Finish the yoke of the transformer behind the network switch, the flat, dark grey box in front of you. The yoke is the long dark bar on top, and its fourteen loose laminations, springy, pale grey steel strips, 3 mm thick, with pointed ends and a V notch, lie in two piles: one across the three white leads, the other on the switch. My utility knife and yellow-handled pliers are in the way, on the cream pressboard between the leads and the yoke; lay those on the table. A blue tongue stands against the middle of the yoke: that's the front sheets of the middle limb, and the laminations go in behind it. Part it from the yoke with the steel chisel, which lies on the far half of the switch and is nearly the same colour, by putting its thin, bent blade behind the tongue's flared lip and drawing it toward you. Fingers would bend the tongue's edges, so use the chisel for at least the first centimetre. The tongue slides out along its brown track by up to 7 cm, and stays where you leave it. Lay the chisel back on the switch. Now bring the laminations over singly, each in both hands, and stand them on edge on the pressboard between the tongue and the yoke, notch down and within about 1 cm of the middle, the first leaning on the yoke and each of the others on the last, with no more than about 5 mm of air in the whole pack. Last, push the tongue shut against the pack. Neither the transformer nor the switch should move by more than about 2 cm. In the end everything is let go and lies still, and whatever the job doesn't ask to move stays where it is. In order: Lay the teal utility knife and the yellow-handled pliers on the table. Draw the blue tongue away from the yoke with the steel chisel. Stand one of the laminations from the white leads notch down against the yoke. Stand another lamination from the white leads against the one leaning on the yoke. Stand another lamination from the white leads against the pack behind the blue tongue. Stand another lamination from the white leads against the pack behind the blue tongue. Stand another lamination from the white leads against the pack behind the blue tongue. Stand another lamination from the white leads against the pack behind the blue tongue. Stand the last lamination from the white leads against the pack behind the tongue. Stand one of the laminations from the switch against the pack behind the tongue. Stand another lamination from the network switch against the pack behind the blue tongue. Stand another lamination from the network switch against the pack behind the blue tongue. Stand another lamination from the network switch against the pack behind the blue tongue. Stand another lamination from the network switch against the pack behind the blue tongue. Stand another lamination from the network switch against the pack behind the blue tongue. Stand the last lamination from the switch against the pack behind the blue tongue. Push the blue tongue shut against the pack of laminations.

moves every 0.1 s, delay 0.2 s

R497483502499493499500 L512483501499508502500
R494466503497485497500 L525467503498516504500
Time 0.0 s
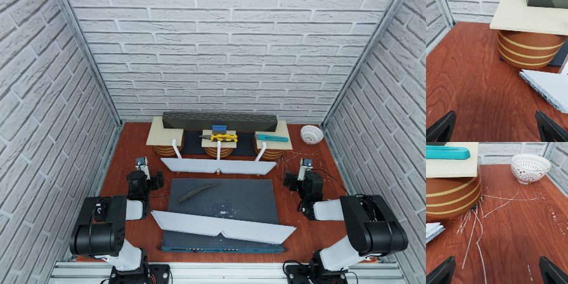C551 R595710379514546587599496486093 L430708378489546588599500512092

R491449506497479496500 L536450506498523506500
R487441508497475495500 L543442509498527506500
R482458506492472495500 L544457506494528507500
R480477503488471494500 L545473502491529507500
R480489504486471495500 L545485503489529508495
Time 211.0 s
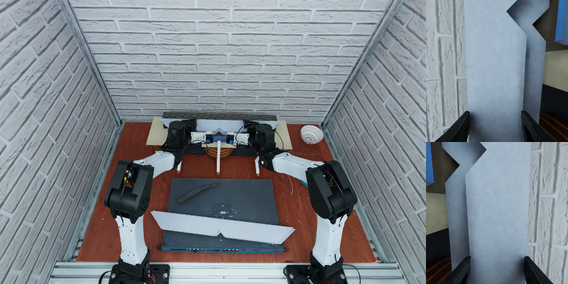C551 R535682422471528592502405530059 L481681423532528590499595470059

R504515504504501498490 L500518505505501501490
R504515503503501499490 L499518504504501501490
R504511501503501499490 L499514503504501501490
R504511502503501499490 L499513503504501501490
R505511503 L499514504503501501490
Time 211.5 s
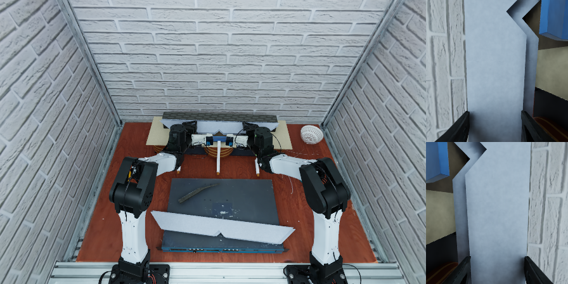C551 R535686423471526592502404528059 L482685424532527591499596472059

R504513504 L499515505503501501490
R505514504 L499517505503501501490
R505511503 L499513504503501501490
R505507502 L499509503503502501490
R505504501 L499506502503502501490
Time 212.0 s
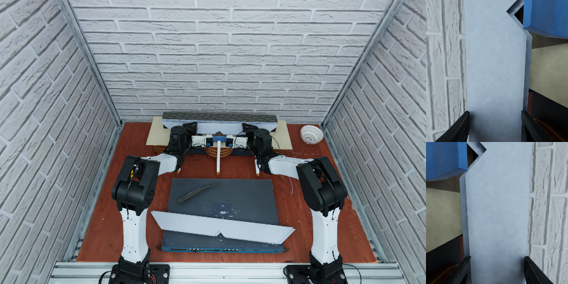C551 R536690424471526592502404528059 L482689425532526591499596472059

R505503501 L500506502503502501490
R505503501 L499506502503501501490
R505503501 L499506502503501501490
R504503500 L499506502
R504503500 L499506501
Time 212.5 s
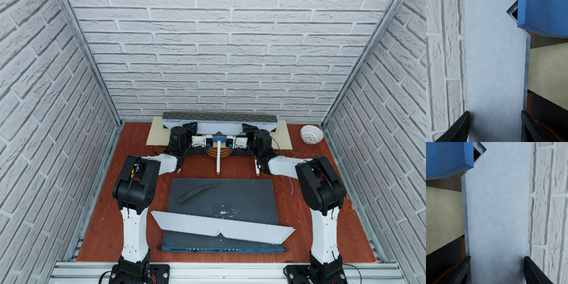C551 R536690425471524593502403526059 L482689426533525591499597474059

R503502500 L498505500
R503502500 L498504499
R502502500 L498503499
R502501500 L498503500
R502501500 L498503500
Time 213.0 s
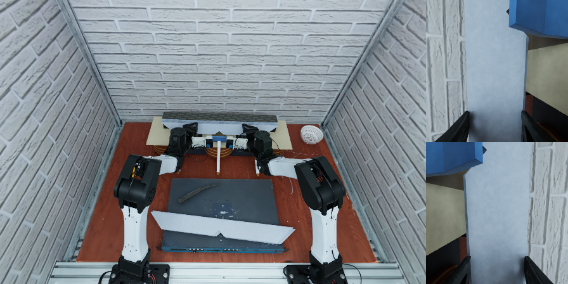C551 R536690424471523593501403525059 L482689426534523591500597475059

L498502500
L498502500
L498502500
L498502500
L498502500
L499502500
L499502500
L499502500
L499502500
L499502500
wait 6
R500499501500500499530 L499500500501500501530
R500499501500500499530 L499500500501500501530
R499497501501500500523 L500499501499499497522
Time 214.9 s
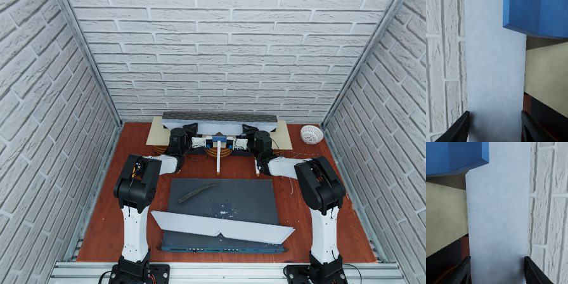C551 R536693424472527592499404528076 L482691426533525591493597476076

R498490502503499503500 L502495501498499491500
R497488502504499504500 L503493501498499489500
R497489502504499504500 L503493501498499489500
R496484488501499503500 L502489487495499490500
R496482475498500503500 L502484473493499491500
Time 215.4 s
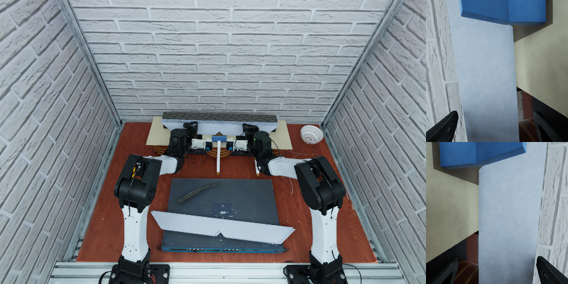C551 R537693424473528592498404528088 L481692426532525591491597476088

R498480467489500503500 L501481465486499493500
R495477464482499503500 L503472464481500494500
R495481464476500503500 L503470466477499495500
R497492462472500502500 L505480462472500496500
R497503455470500501500 L505491454471500497500
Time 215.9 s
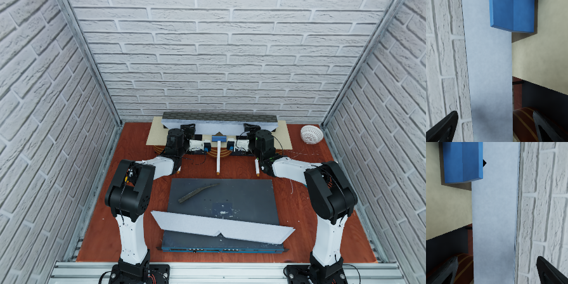C551 R536683415472538588501408540088 L479685416531539587495592461088

R497511447470499501500 L505500446470500497500
R497514449473499500500 L505504448474500497500
R496511448476499501500 L505502447476500497500
R496509447478499501500 L505500446478500496500
R496507444478499502500 L504498442478500496500
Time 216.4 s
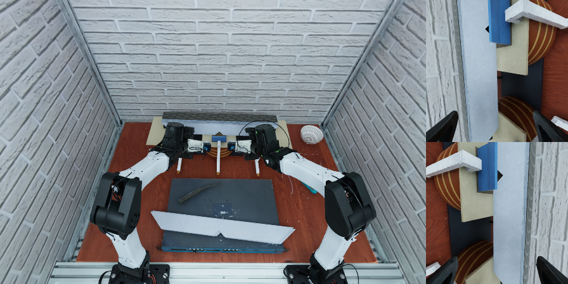C551 R536684399472561574501423564088 L479685401530562573494577437088

R497505455483499502500 L505496453483499496500
R498508453483500501500 L504499451483499496500
R499511450481500501500 L503504447481499497500
R498513442479499501500 L502505440479499497500
R500511452482499501500 L503502450482499497500
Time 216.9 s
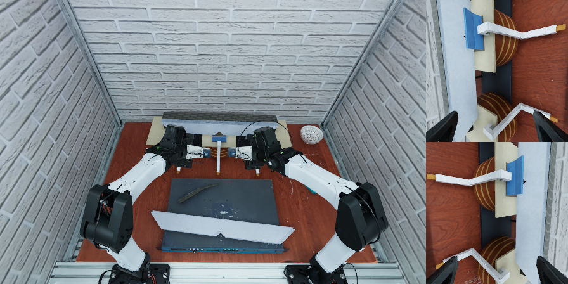C551 R535683385471572563503435576088 L479684387530573561494565425088

R501512451481500500500 L503502449482499496500
R501514448480500500500 L502504446480499497500
R500514441478500500500 L502504439479499497500
R500510450482499500500 L502502448482499497500
R502510449482500500500 L502504447482499497500
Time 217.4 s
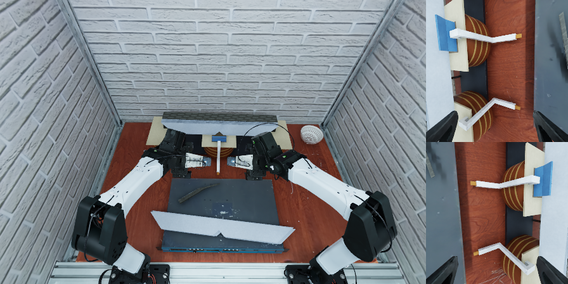C551 R534684370470581550503449586088 L479685372530582548494552415088

R503514447481500500500 L501507445481498497500
R502516440479500500500 L501508438479499498500
R503513450482500500500 L501505448482499497500
R504514450482501500493 L502506449483499497493
R504517448482502501493 L502510448483499498493
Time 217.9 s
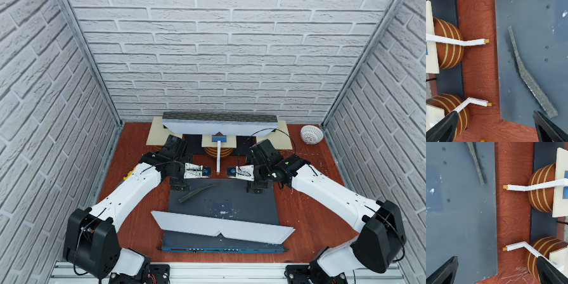C551 R533685355469588537503463593087 L479686358531589534494538408086

R504521441481501501500 L503513441481500498500
R504516452484501500500 L503508452484499498500
R505516454485502501488 L503510454485499497488
R505519453486503501488 L503513453486499497488
R506525445484503501493 L504518447485500498493
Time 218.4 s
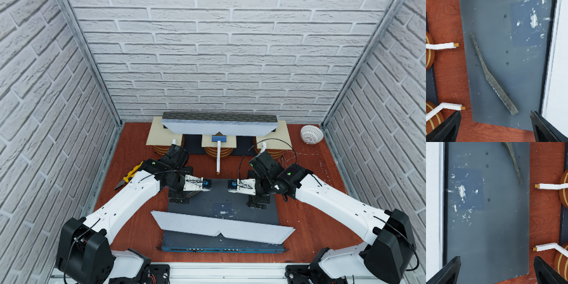C551 R533689343468591526505474597077 L480690346531592523492527404076

R504518456487502501500 L503512457487500498500
R504518459488503502500 L504512460488500497500
R504519460488503502500 L504513461488499497500
R505521457488503501500 L504515459488500497500
R504518462489503502500 L505511463489500497500
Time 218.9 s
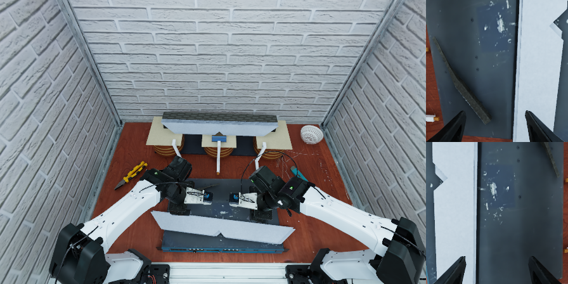C551 R535697327467593515508487599070 L481698332532594511489515402069

R502512473492502502500 L504506473492499497500
R503514480493502501500 L503507479493498497500
R502515485494501500500 L502509482494498497500
R502517485494501500500 L502510483494498498500
R502516486495500500500 L503508484495498498500
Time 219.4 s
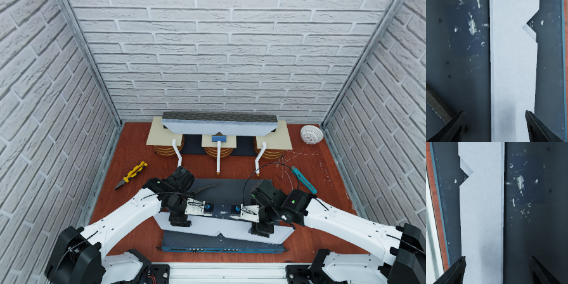C551 R535701320465593512511492599070 L482702327532594506488510401069

R502514486495500500500 L503506486496498498500
R502513487495499500500 L502507486495498498500
R502513487495499500500 L501507486495498498500
R503513487495499499500 L501507486495498498500
R503511487495499499500 L501504486495499498500
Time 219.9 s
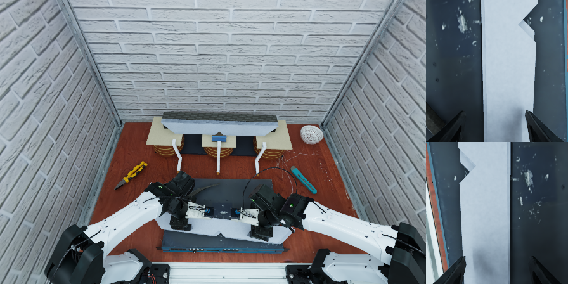C551 R535705319465593511512493599070 L483706325533594505488509401069

R503509488496499499500 L502502487495499498500
R504507489496499499500 L502499488495499498500
R504507489496499498500 L501499487495499499500
R504506489496499498500 L500500486495499499500
R505506489495499498500 L500500486495498499500
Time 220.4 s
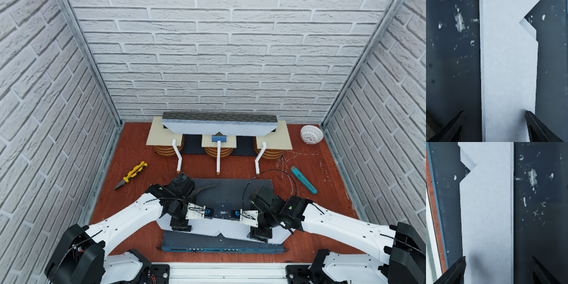C551 R535706319464593511512493599070 L483707325533594505488510401069

R505506490496499498500 L499500488495498499500
R505504492497500498500 L499499491496498499500
R503502495 L499499495
R502500497 L499500497
hold
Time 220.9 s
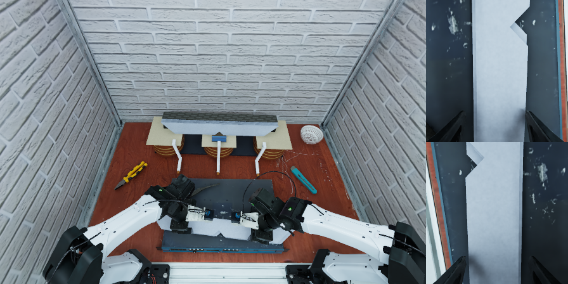C551 R536707316466594507512497599070 L483707322535594502490506401069

hold
hold
hold
hold
R500503500499499499500 L499503500499500501500
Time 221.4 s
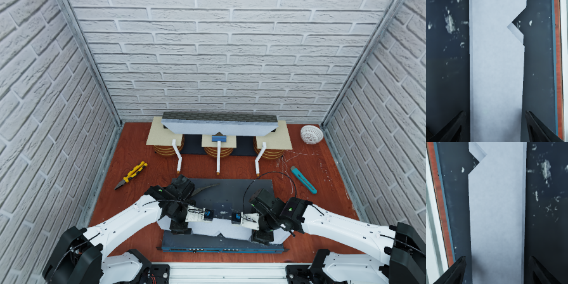C551 R536707316466594507512497599070 L483707321534594501490505401069

R501505498498499498500 L499505499497500502500
R501508498497499497500 L498508498496500503500
R502511498496499496500 L498511497495500504500
R501510499497499496500 L499509498496500503500
R501507500498499498500 L499506499497500503500
R500504500 L499504500
R500503501 L499503500
R500503501 L500503500
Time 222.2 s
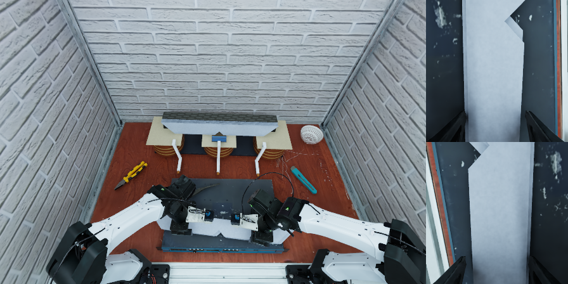C551 R536709315468595504512499599070 L483710321532595498490501401069

R501503501 L500502501
R501503501
R500503501
hold
hold
